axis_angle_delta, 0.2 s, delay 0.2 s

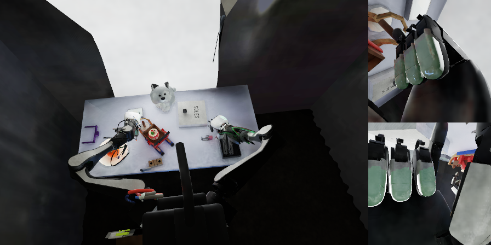R 386 -232 54, -22 53 -82, -92 -39 -1, 39, tips 29 99 70, 35 37 77, 15 70 -3, 30 67 -19, 44 66 -31. L 440 263 113, -5 8 -100, 100 1 -5, 71, tips 4 -123 87, 4 -28 91, 16 -80 19, 36 -79 13, 54 -79 7. Camera -182 -5 1281, 48 -3 -88, -9 -100 -1

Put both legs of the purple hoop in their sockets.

right position: 0.2 -0.9 0.0; rotation: -0.99 0.09 -0.07 1.9; gripper: 3.9; thumb: 0.0 0.0 0.0; index: 0.0 0.0 0.0
left position: 1.7 10.2 -2.6; rotation: 1.00 -0.02 0.09 12.8; gripper: 5.6; thumb: 0.1 0.5 0.0; index: 0.0 -0.2 0.0
